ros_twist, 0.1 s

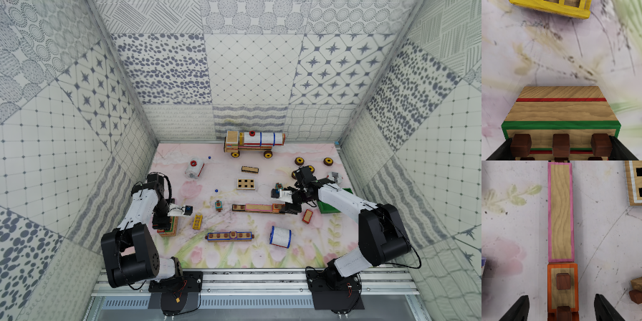R 286 -132 78, 11 52 -85, 99 -9 8, 55. L 221 364 79, 0 1 -100, -100 -7 0, 77. Camera -112 59 894, 63 -1 -78, -1 -100 0

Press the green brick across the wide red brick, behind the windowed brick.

right_twist: {linear: {x: 0.000, y: 0.000, z: 0.000}, angular: {x: 0.00, y: 0.00, z: 0.00}}
right_gripper: {position: 0.055}
left_twist: {linear: {x: 0.008, y: 0.008, z: -0.002}, angular: {x: 0.00, y: -0.08, z: 0.00}}
left_gripper: {position: 0.087}
